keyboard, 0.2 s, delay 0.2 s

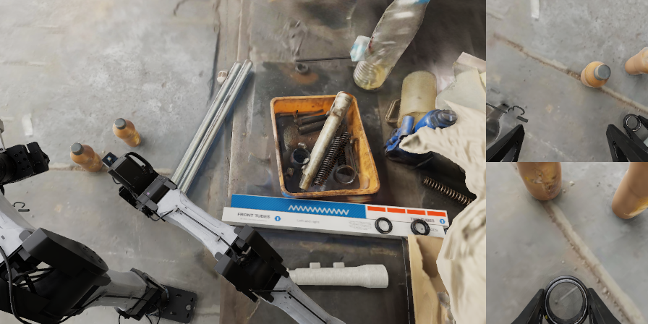R -301 782 298, -50 76 42, 61 -3 79, 43. L -491 613 274, -18 88 44, 92 -1 39, 85. Camera 820, 0 91 42, 100 0 0

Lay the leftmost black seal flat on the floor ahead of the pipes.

R> f6 w1 x15 L> x1
